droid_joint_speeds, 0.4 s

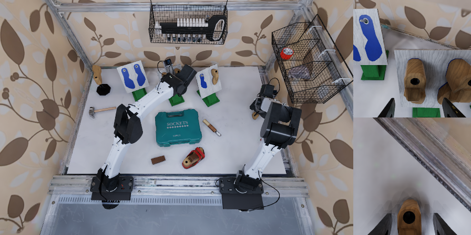R joints -18 114 67 -16 13 23, 414 -479 22, 35 -34 -87, -69 -72 0, 52. L joints -42 134 128 -54 -47 -52, 497 40 194, 74 34 -59, 41 -91 -1, 58. Camera -122 -27 947, 47 3 -88, 1 -100 -2

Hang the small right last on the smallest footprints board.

[0.00, -0.01, 0.00, -0.01, 0.00, 0.00, 0.45, 0.00, 0.00, 0.00, 0.00, 0.00, 0.00, 0.39]
